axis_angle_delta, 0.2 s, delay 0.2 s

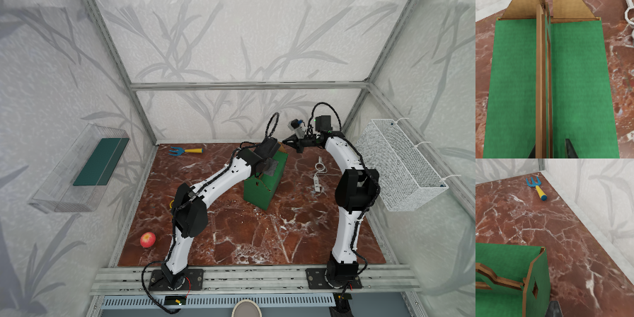R 532 -164 218, 36 83 -43, 92 -40 -1, 0. L 400 -67 209, 57 -32 -76, -48 -88 1, 18. Camera -133 63 882, 65 0 -76, -1 -100 -1

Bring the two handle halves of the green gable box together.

right rotation: -0.02 -0.59 0.81 0.1
left position: 0.0 0.1 -0.9; rotation: 0.49 0.87 -0.01 10.2; gripper: 1.9
